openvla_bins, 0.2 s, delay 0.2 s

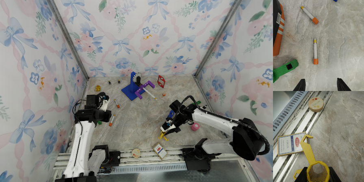R 184 269 746, -62 70 36, -47 -69 54, 29. L -191 151 725, 14 18 97, 97 17 -17, 45. Camera 859, 1 -62 -78

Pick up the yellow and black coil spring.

123 117 120 129 134 132 0 134 137 128 126 121 132 126
